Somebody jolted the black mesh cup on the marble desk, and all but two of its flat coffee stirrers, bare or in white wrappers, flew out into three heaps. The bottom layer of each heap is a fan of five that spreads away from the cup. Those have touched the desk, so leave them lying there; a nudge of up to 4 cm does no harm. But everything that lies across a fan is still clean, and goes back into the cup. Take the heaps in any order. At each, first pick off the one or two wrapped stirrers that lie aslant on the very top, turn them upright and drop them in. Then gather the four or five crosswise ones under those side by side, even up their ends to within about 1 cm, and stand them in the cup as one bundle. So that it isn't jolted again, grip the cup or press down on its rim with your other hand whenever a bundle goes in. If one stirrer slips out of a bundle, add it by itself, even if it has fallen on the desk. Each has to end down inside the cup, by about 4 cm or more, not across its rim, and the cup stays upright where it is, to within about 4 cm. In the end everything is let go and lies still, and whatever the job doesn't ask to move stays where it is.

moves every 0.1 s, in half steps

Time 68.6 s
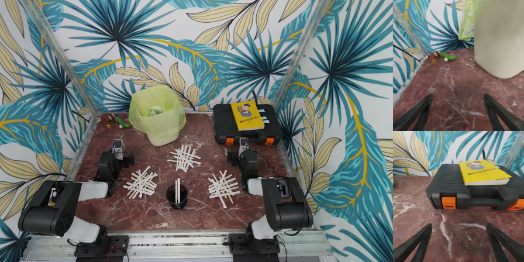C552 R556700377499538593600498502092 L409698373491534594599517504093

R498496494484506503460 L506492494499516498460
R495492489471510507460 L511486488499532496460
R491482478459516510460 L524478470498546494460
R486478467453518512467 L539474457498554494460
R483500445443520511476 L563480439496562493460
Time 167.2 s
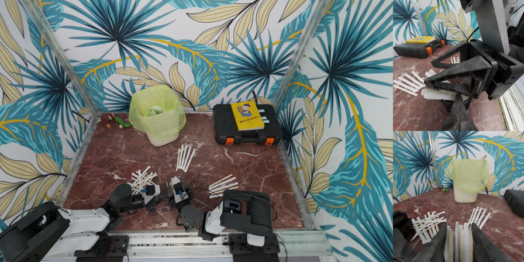C552 R477686328457503590590499543042 L475696315594521528528503404000

R516512497 L494526495492500509500
R516514497 L494526494492500509500
R515514495 L494526494492500509500
R513510496 L494526495492500509500
R508506500 L494526494492500509500
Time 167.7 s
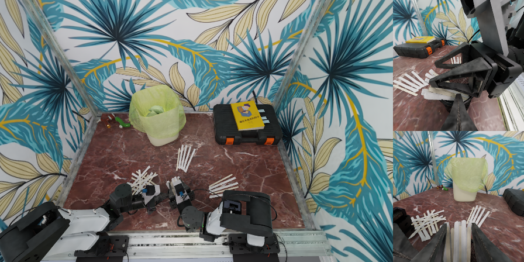C552 R479688327457504590590498543042 L475696315594521528528503404000

R504504501 L494526494492500509500
L493526496492500509500
L493526496492500509500
L494526494492500509500
L494526494492500509500
L494526494492500509500
L492526494490500509500
L494526494490500509500
L494530494490500509500
L494532494490500509500
L494530494490500509500
L494526494492500509500
R516488478499494498500 L497508497492500509500
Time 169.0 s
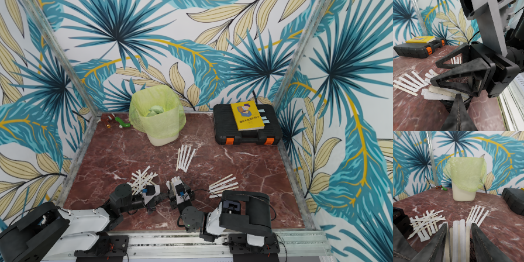C552 R479688327458504591591499542042 L475696315594521528528503404000

R532478455497486497500 L498492501492500509500
R537470449497484497500 L498494501490500509500
R543466456496474499500 L500472500494500506500
R547482461493464492500 L504452499
R555500462491454484460 L504450499
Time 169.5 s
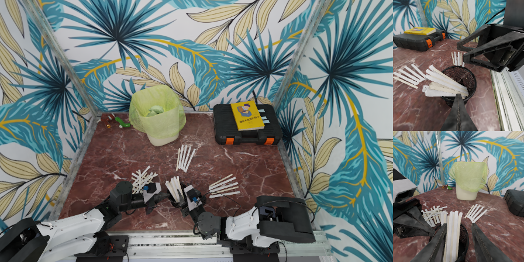C552 R489682318446505584584500554031 L473696315590532529531497405000

R550504464491446484460 L508454500505506494500
R543522468489444478480 L486444502508506498500
R536542468489440470500 L459432502507506502500
R517554468490450467500 L460432500508506500500
R512566465488444466500 L465430500507510508500
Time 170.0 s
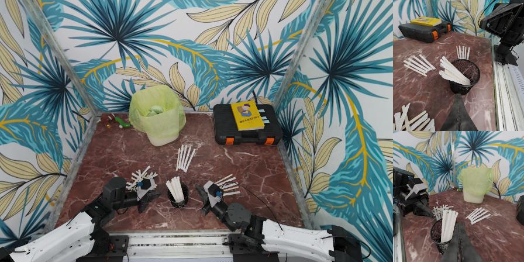C552 R501676316427505568568502573000 L465694316586541532537493407000

R512574465487438464500 L469438501501514518500
R516564470486434469500 L458440515500512527500
R505552461488428474500 L454442520500512529500
R475548451487420479500 L454456522499514532520
R457530455490420486500 L453464525498514534520
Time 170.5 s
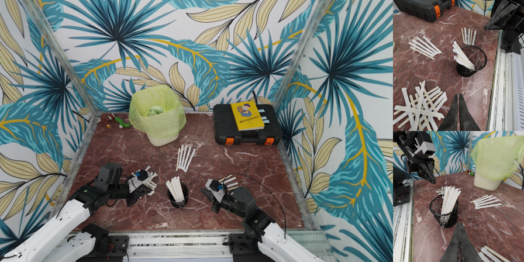C552 R506691318415529543546502589000 L454692318571567524541489410011

R457494461500436500500 L454466535502512533515
R467460473512456511500 L451468546504510534500
R480440481522474516500 L452470554507510536500
R488440493521484514500 L454474562507508538500
R492452500518490511500 L456478568507506538500
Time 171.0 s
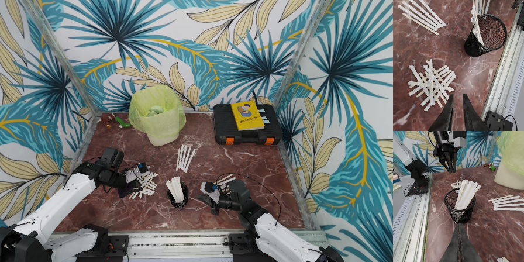C552 R501693312408531523526506596000 L442695322547588509543486411019

R493460504513494509500 L457482572507504538500
R495470504511496507500 L460484575507502538500
R499482502507498504500 L466486573509502535500
R501492502 L479482563513502523500
L489484560515502521500
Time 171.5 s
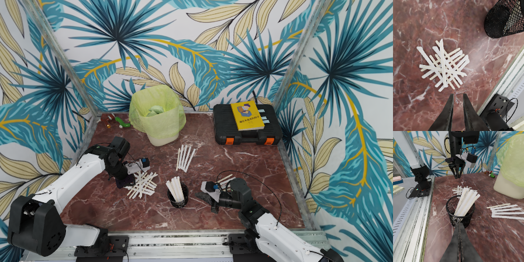C552 R501689313406527522523501597000 L432698328520598499547489412019

L495484558514502519500
L500486563513502517500
L507482558517500507500
L510482553518498505500
L514484552518498503500
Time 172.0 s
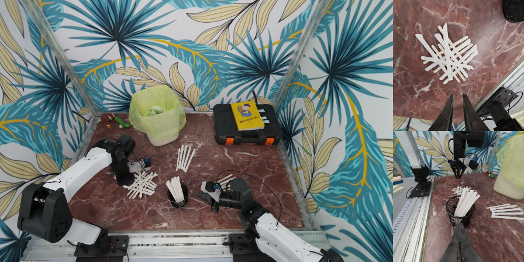C552 R501689313406527522523501597000 L428700330504600493547492412019

L517488555518498503500
L517492555516498504500
L519492555516498504500
L522486552518498497500
L524482551520498492500
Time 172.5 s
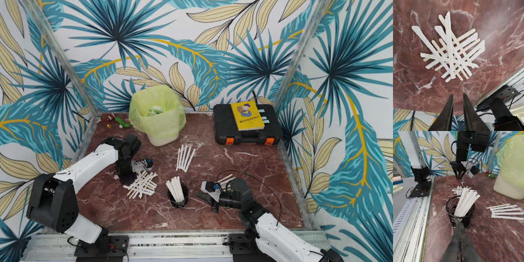C552 R501689313406527522523501597000 L427702331493599490548494413019

L525480547521498487500
L527480548523500487500
L529480548523500485500
L529480548523500485500
L527482546521500485500
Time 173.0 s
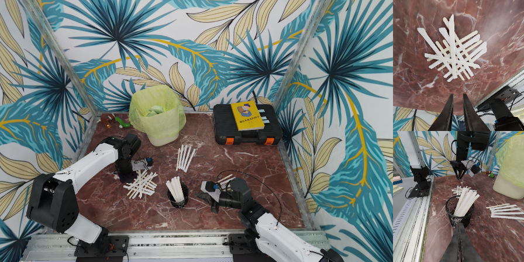C552 R501689313406527522524501597000 L427701333494600493548496413019

L524486537517500487500
L518490524512500490500
L512494513508500493500
L506496506505500496500
L502496501
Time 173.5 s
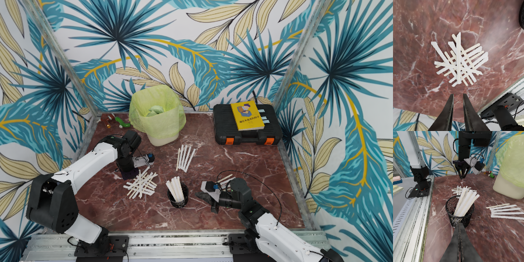C552 R501689313406527523524501597000 L430700337499600499548500413019

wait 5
L499502496
hold
hold
L497502497
L497502497
R483508505 L522510512
R465514509 L547518525
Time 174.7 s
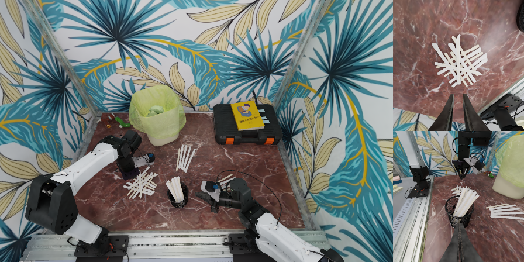C552 R500690313406527522524501597000 L432699337499600500548500412019

R460512512 L555522529
R455508518 L553542538
R453496525509506508500 L547558538500494500500
R455484524512506511500 L540556536502494499500
R469482522512506511500 L533560534504494499500
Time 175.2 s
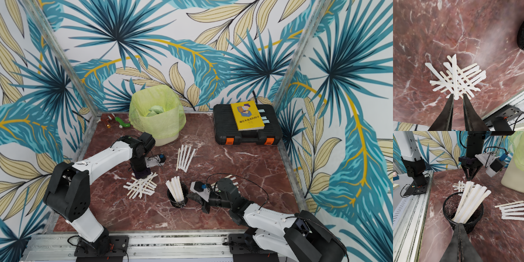C552 R492697314408533520523505597000 L441708341499600497548498412019

R484480517512506511500 L524556530506494498500
R493484511509504510500 L518558524
R495490506506502506500 L513560515
R496496501504500505500 L510552512
R498506499 L507538510
